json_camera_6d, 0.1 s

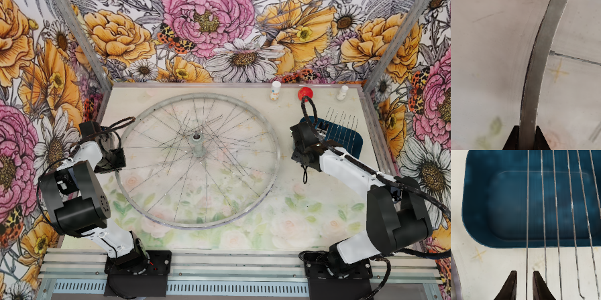R 292 19 952, 28 0 96, 88 39 -26, 17. L -389 55 986, -5 23 97, 97 -22 10, 14. Camera 928, -1 -51 -86
{"right": {"position": [0.292, 0.019, 0.952], "rotation": [0.375, -0.920, -0.110, 0.884, 0.391, -0.256], "gripper": 0.017}, "left": {"position": [-0.389, 0.055, 0.986], "rotation": [-0.235, -0.948, 0.215, 0.971, -0.219, 0.098], "gripper": 0.014}}

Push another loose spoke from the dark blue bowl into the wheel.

{"right": {"position": [0.291, 0.018, 0.952], "rotation": [0.376, -0.921, -0.106, 0.884, 0.390, -0.258], "gripper": 0.017}, "left": {"position": [-0.397, 0.054, 0.986], "rotation": [-0.340, -0.928, 0.151, 0.933, -0.313, 0.176], "gripper": 0.009}}
